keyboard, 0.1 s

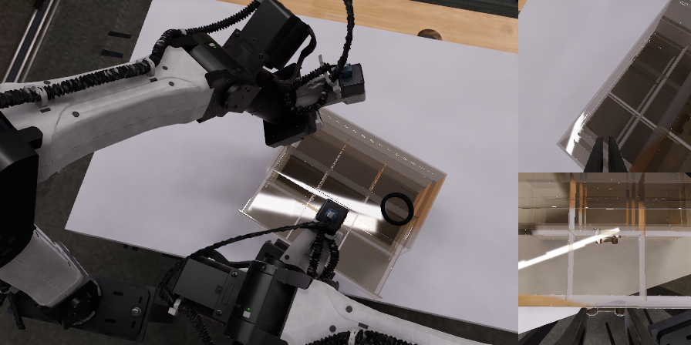R 59 616 86, 26 87 43, 85 0 -53, 35. L 84 591 289, 62 78 7, 10 1 -100, 5. Camera 709, 0 94 34, 100 0 0

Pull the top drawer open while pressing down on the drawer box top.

R> a1 s1 x2
